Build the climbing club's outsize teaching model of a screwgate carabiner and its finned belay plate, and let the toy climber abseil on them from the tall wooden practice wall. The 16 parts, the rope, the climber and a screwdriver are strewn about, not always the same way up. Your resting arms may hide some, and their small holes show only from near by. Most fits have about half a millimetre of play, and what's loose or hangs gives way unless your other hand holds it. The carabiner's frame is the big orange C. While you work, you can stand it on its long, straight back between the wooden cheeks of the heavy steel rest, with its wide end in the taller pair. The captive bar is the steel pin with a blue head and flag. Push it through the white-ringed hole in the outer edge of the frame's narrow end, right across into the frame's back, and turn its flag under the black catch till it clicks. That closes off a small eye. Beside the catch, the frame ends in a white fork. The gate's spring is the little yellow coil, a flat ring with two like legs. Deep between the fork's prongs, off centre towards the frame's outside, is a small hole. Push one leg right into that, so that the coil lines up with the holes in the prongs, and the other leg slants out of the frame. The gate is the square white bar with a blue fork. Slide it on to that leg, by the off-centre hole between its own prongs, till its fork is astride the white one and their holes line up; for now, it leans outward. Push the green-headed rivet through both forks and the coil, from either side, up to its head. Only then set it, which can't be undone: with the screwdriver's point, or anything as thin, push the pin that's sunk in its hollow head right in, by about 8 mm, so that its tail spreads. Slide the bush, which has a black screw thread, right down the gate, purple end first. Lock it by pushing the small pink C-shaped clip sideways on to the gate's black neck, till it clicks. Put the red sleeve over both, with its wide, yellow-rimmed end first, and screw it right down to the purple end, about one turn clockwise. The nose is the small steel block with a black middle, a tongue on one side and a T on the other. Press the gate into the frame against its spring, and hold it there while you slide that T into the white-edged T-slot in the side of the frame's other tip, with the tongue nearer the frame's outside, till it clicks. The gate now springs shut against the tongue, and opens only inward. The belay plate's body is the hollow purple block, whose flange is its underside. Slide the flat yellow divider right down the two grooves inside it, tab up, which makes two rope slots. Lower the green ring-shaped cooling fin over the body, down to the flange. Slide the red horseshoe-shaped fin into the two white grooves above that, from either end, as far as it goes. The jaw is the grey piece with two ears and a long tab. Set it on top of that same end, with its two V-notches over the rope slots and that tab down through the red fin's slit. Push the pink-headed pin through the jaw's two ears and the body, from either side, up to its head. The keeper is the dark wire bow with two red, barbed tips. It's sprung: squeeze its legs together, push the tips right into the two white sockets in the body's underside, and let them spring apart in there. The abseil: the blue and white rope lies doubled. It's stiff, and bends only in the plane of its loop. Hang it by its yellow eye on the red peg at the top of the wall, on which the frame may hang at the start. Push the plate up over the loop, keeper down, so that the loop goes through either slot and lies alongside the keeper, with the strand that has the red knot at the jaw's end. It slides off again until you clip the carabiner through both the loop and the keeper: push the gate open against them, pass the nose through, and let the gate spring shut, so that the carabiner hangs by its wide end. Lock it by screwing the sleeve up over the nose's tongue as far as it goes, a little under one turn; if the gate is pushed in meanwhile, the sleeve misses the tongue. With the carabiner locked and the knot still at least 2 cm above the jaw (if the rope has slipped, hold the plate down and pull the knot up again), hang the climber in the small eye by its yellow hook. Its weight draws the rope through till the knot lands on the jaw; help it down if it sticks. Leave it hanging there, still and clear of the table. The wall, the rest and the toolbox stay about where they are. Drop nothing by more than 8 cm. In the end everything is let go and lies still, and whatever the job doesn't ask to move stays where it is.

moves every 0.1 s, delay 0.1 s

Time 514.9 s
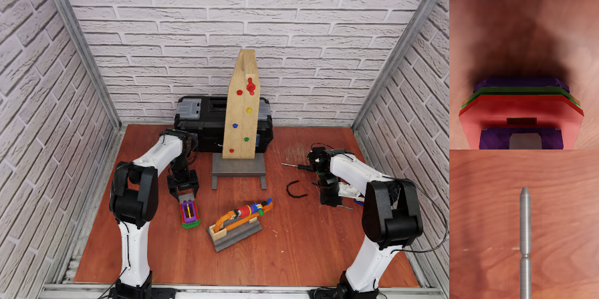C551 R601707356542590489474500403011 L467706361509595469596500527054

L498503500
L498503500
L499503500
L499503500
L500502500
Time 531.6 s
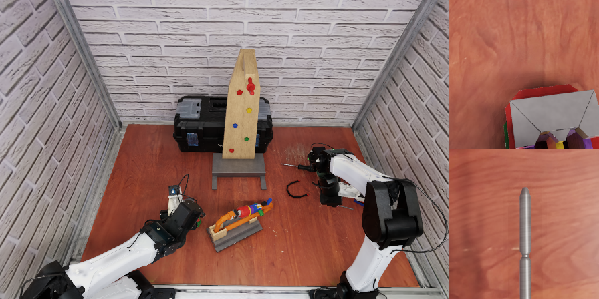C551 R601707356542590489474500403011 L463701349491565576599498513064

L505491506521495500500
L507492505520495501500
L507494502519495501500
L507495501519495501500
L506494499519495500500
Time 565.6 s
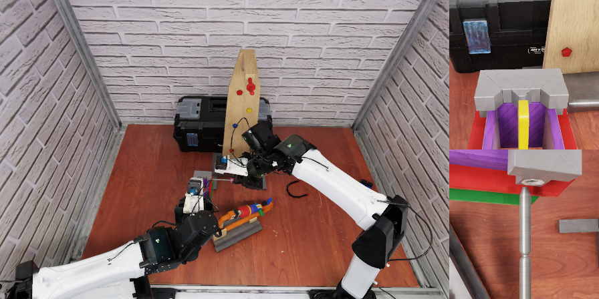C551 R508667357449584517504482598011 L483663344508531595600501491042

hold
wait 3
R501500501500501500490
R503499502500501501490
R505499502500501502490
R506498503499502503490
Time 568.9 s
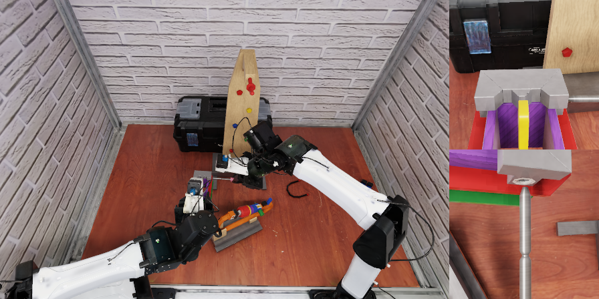C551 R508667357447583517506483598011 L483663344508531595600501491042

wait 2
R499502500
R499503500
R499503500
R498503500
R498503499
R497503500
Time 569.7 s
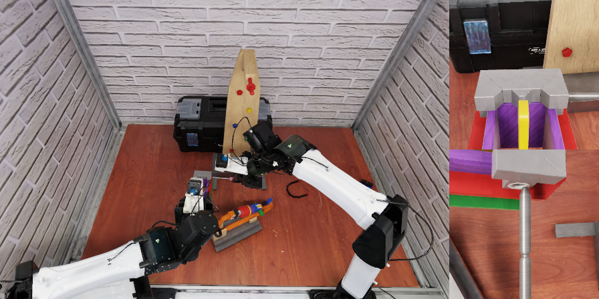C551 R507667358447583518506483598011 L483663344508531595600501491042

R496502499
R494501499
R494501499
R493500498
R493501498 L502501499
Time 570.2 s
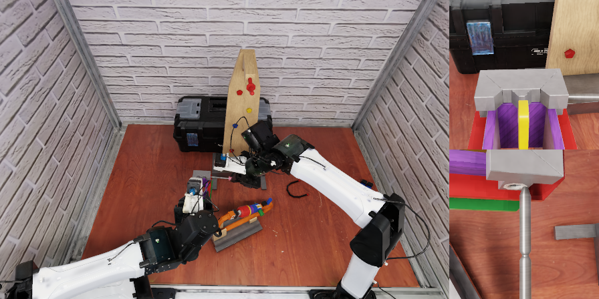C551 R506668359447583518507483598011 L482663344507531595600501492042

R492501497 L503501499
R493501497 L504502499
R495502497 L504502499
R496502496 L504502499
R496501496 L504501499
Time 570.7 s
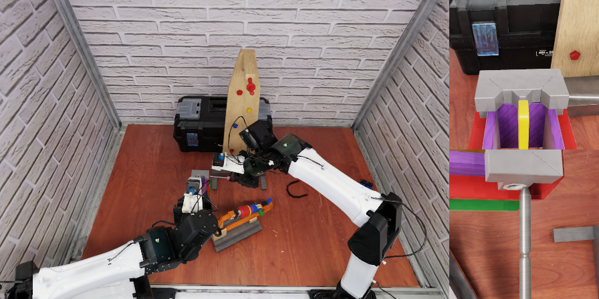C551 R505668359447583518507483598011 L481663344506530595600502493042

R496502496 L504501499
R496502496 L503501499
R496501497 L503501499
R500500500500500500490 L503500499
L503500499
L503500499
L503499499
R499499500 L503499500
R499499499 L503499500
L503499500
R500499498 L503499500
R500499498 L502499500
R500499497 L502499500
R501499497 L502499500
R501499497 L502499500
R501499496 L502499500
R502499496 L502499500
R502498495 L502499500
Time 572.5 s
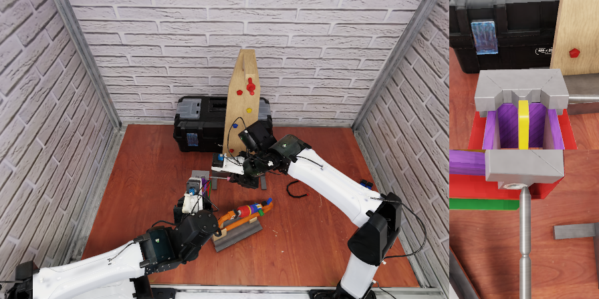C551 R505669359449584518508483598011 L482663344506531595600502493042

R501496496
R501493497
R500493497 L500498500
R501493497 L500498500
R501493497
R500500500500500500490 L500498500
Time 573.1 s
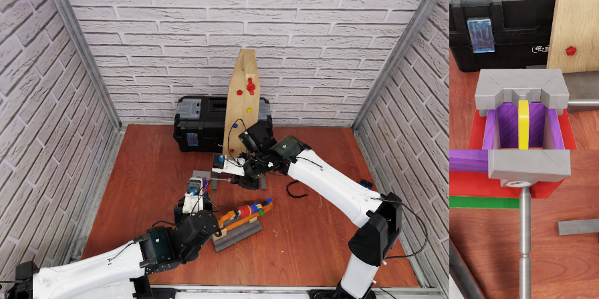C551 R506669358450585518508484598011 L482664344507531595600502492042

L499498501
L499498501
L499498501
L499498501
L499498501
L500498501
L499498501
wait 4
R503499500
R506499500
R506499500
R508498499
R511497498
R509497498
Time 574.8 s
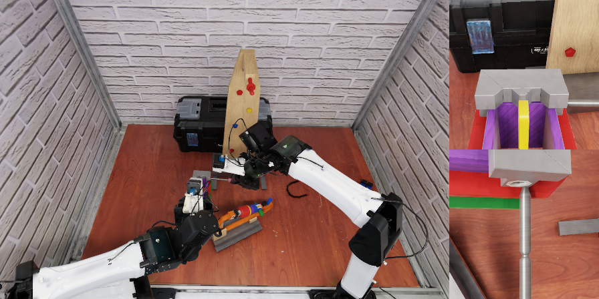C551 R506669358449584518508484598011 L482663344507531595600501492042

R507497497
R506499497 L498502499
R506499497 L498502499
R506499497 L498502499
R506499497 L499502499
R506499497 L499502499
R506499497 L499502499
R506499497 L499502499
R506499497 L499502499
R505499498 L499502499
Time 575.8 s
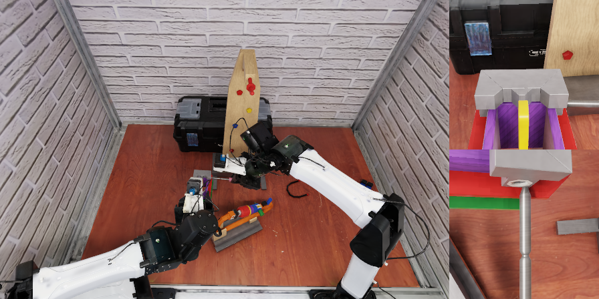C551 R507669358449584518508484598011 L483663344508531595600500491042

R504499499 L498501500
R503499500 L498502500
R503500500 L497502500
R502500500 L497502500
L497502500
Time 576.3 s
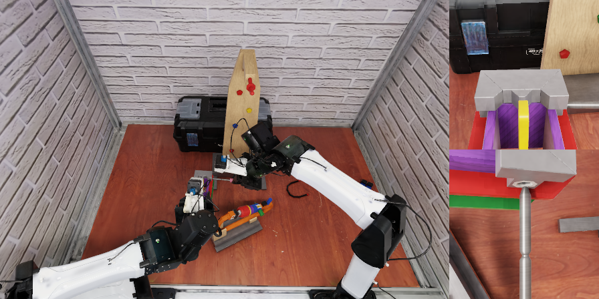C551 R507668357449584518508484598011 L483663344509531595600500490042

L497501500
R502501501 L497500500
L498500501
L498500501
hold
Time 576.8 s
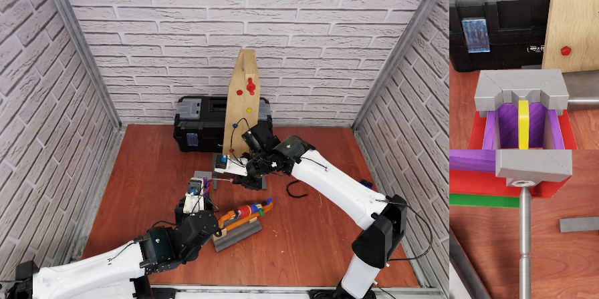C551 R507668357449584517508484598011 L483664344509532594600501490042

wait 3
R499500500
R498500500
R497500500
R497500501
R496500501
R494500501
R493500502
R492500502
R491500502
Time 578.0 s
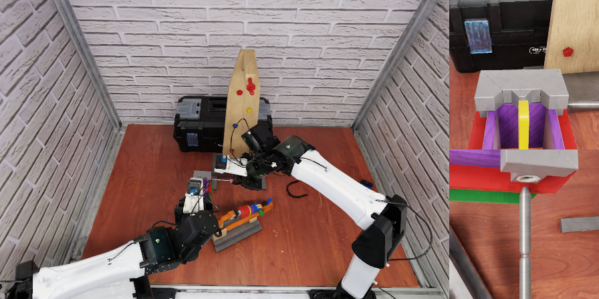C551 R507668357449584517507484598011 L483663344508531595600501491042

R490500503
R491501503
R492502504
R493504504
R493505504
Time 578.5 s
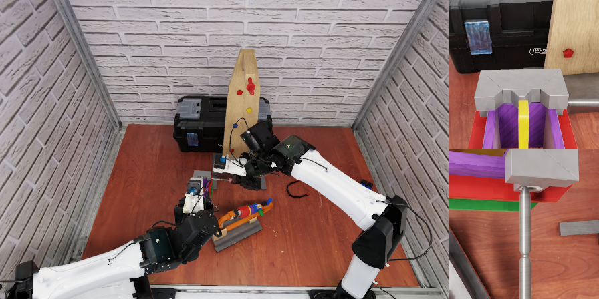C551 R507667356449584518507484598011 L483663344508531595600501491042

R493505504
R492505504
R493505503
R495503501
R498501501
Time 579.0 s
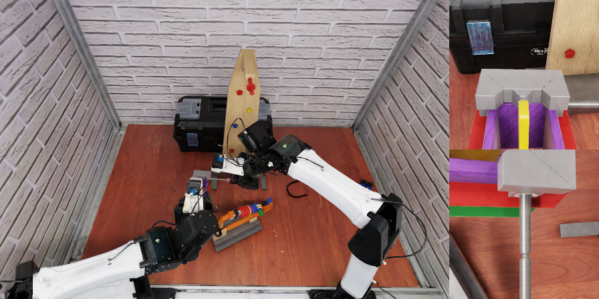C551 R505668357449584518508484598011 L482663344507531595600501492042

hold
R499501501
hold
hold
hold
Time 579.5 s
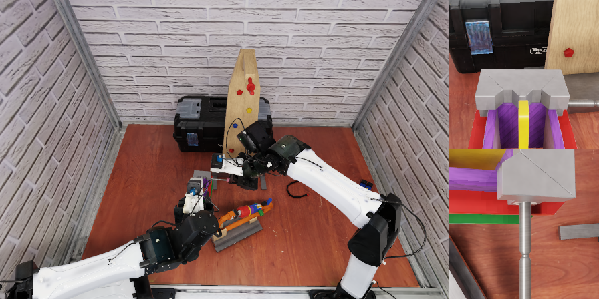C551 R505668357449584518508484598011 L483663344508531595600501491042

hold
R499500501500499500508
R497500502
R495500502
R495500502500498500500
R493500501501497500500
R492499502501497501500
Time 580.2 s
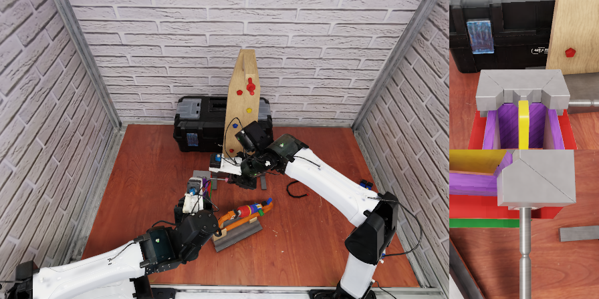C551 R504668358450585517507484599012 L482663344507531595600502492042

R490499501501497501500
R488499501 L502499499
R490500501 L503500499
R489501500 L504500499
R491499501
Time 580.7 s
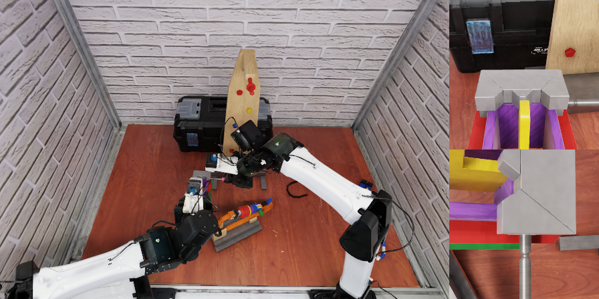C551 R501668358449585516505484599012 L482664344508531595600501491042

R492499501
R491498501 L499498500
R490499501
R491499500
R490500500
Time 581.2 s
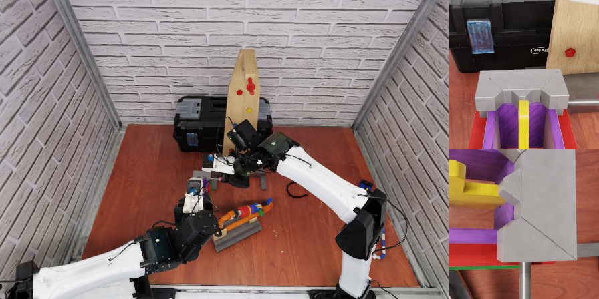C551 R498668358449584516504484599012 L482664344507531595600501492042

R490500500
R490500500
R490499500
R489499500
R491499501 L502499500
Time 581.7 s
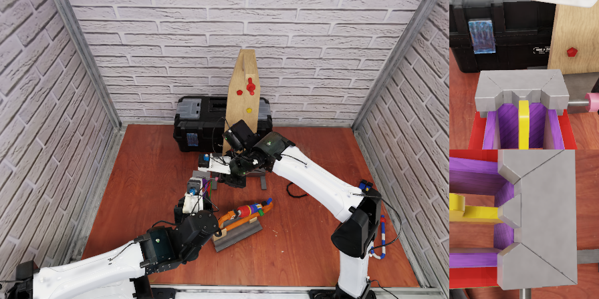C551 R496668358449585516505484599012 L482664344507531595600502492042

R491499501 L502499500
R491499500 L502499500
R489499501 L501498500
R488499501
R487499501 L501498500
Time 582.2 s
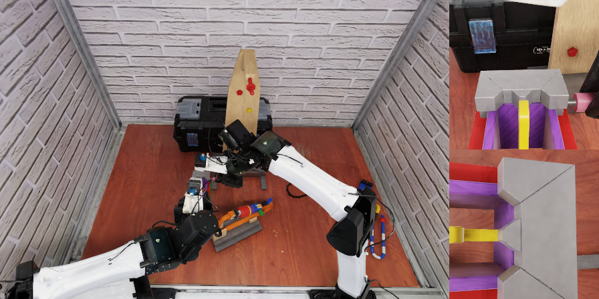C551 R493668358450585516505484599012 L482664344507531595600502492042

R487500501 L501498500
R487499501 L501498500
R487499501 L501498500
R489499501 L501498500
R490500501 L502498500
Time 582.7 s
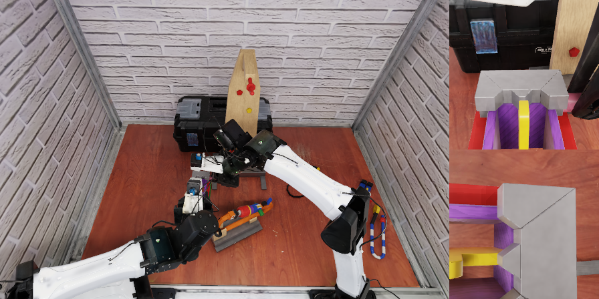C551 R491668358450585516505484599012 L482664344506531595600503493042

R491500501 L502499500
R491500501 L502499500
R491500500 L502499500
R491500501 L502499500
R491500501 L502499500
R491500501 L502499500
R493500501 L502499500
R495500501 L502498500
R495500501 L502499500
R495500501 L502499500
R495500500 L502499500
R495500501 L502499500
R495500501 L502498500
R495500501 L502498500
R495500501 L502498500
R496499501 L502498500
R496499501 L502498500
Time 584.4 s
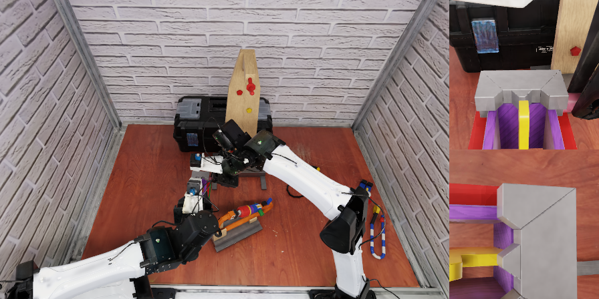C551 R491668358451586516505484599012 L481664344506531595600503493042

R496499501501499503519 L502498500
R496499501501499503519 L502498500
R497498500500499502511
R499499496 L500497501
R499498496 L500497501
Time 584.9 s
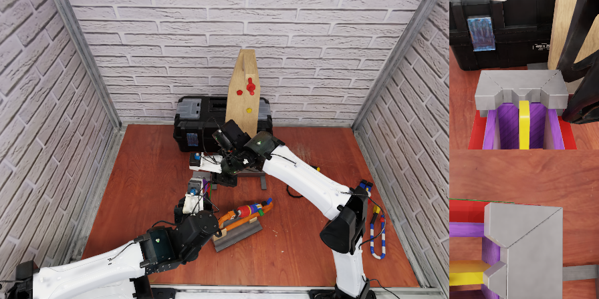C551 R490668360450585517505483598030 L482664344507532594600503492042

R499498496 L500497501
R499498496 L500497501
R499498497 L500497501
R499499497 L500497501
R499498497 L500497501
R499499497 L500497501
R499499497 L500497501
R500499496 L500497501
R500499496 L501497501
R514493495498500500500 L501498501501499496490
R527486493 L501498501501498494490
R539481491498502500500 L501498500500497492490
R535484491498501499500 L497501500500496495490
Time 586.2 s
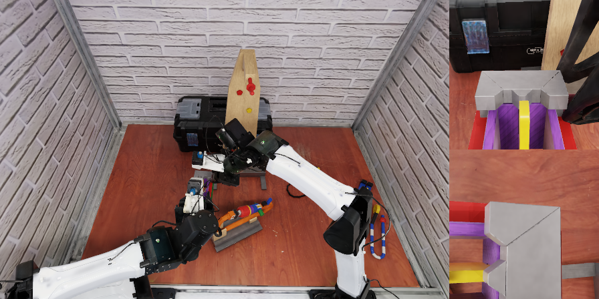C551 R492666360448583518506483598030 L484663344510531595599498490042

R536492494495508496500 L491505500498494496490
R538499499492516494500 L487510501497493498490
R542508502488523492540 L485513500496492498490
R544511503487527491540 L484514500496491498490
R544509506488530491540 L483516500495491498490
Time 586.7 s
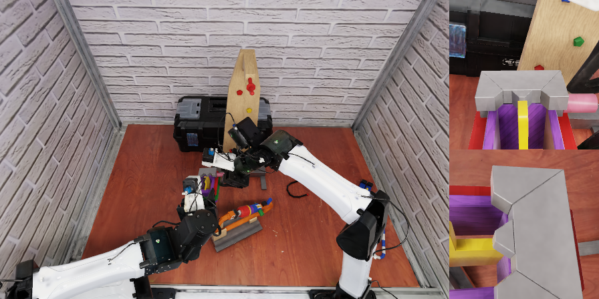C551 R499665358448584517516490598058 L487659344515527595597479491042

R543509505489531491520 L483516500495491499490
R543507506490531491510 L482517500495491499490
R544505507491532491500 L482518500495491500490
R544505508492532491500 L482518499494491500490
R544506507492533491500 L482519499494491500490
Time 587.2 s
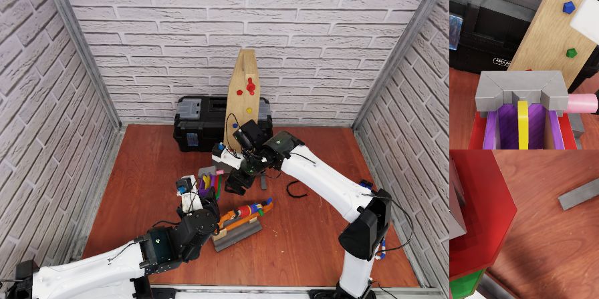C551 R507671360458589519545503589088 L487659344515526595593463495042

R545506506492533491500 L482519499494491500490
R545505506493533491500 L481520499494491501490
R545504506493533491500 L481521499494491501490
R545504506494533491500 L482521499494491501490
R545504506494533491500 L482521499494491501490
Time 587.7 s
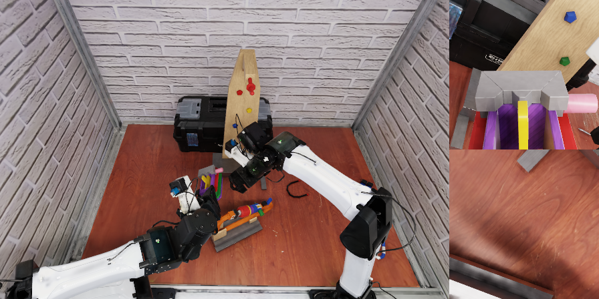C551 R515676363469593521572509568088 L487658344515526595586448500042

R546506505495533491500 L481521499494491501490
R546506505495533491500 L481521499494491501490
R546506505496533490500 L481521499494491501490
R545504506497533490500 L482521499494491501490
R546504506497533490500 L481521499494491501490
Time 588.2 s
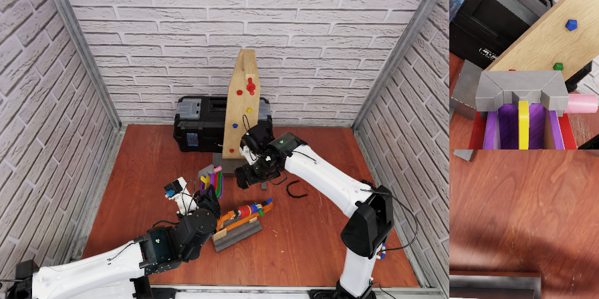C551 R523681365479595522591511539088 L487658344515526595576436505042

R547507505497534490500 L481521499494491501490
R548509505497534489500 L481521499494491501490
R547510504497534489500 L481521499494491501490
R546509504497533489500 L481521499494491501490
R547510504498533488500 L481521499494491501490
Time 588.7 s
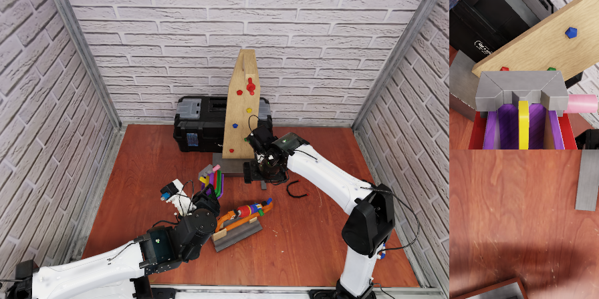C551 R531684368490597524599509504088 L487658344515526595565425510042

R547512504497533488500 L482521499494491501490
R548515504497533487500 L481521499494491501490
R548516504497533487500 L481521499494491501490
R549517503498533486500 L481521499494491501490
R549517502498533486500 L481521499494491501490
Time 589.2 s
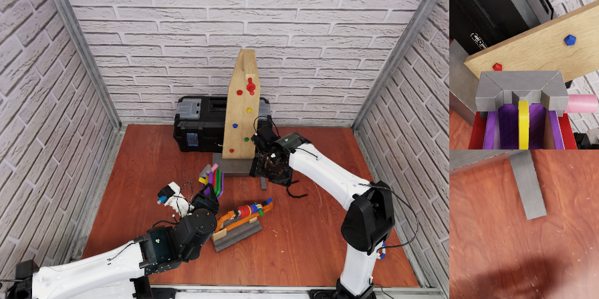C551 R539688371500597524595507469088 L487658344515526595552416515042

R548515502499533486500 L481521499494491501490
R548514502500533486500 L481521499494491501490
R548514502500533485500 L481521499494491501490
R549514502501532485500 L481521499494491501490
R549513503501532485500 L481521499494492504490
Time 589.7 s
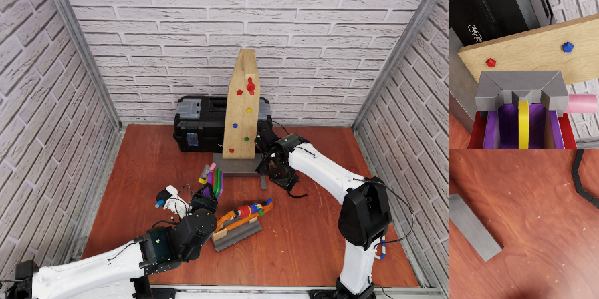C551 R548694373513597521578504438088 L487658344515526595537409519042

R550512502502532485500 L481521499495493508490
R548511502503530485500 L481521499495494511490
R545509500502527485500 L481521499495494513490
R541507499502523485500 L481521499495495513490
R536503498500517486500 L481521499496495514490
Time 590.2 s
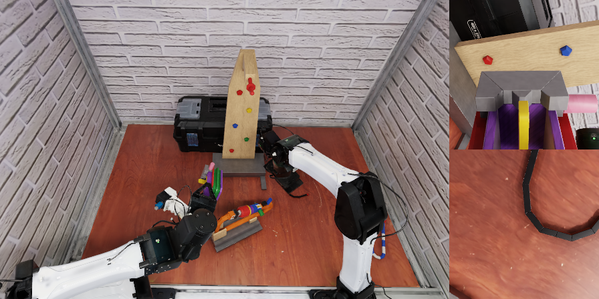C551 R556700376523595519554503416088 L487658344515526595531407521042

R534501497500514487500 L482520499496495514490
R534500496500513487500 L483520498496496514490
R535500497500513486500 L485519498496496513490
R535502496499513486500 L488517498496497511490
R536503496498513486500 L491515498496498509490
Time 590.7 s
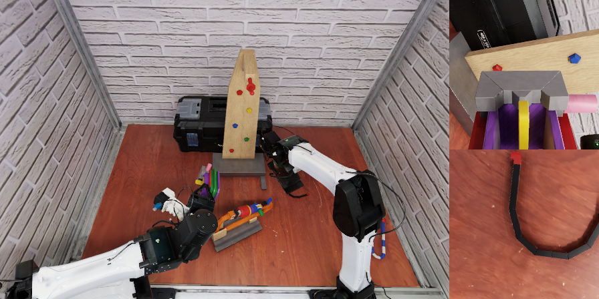C551 R559702377528594518541506409088 L485660344511528595535409523042

R534502495498511486500 L494512499497499507490
R531498495498508487500 L497509499498500504490
R528496494498506487500 L499506499
R527496493497504488500 L500503500
R527496493497503488500
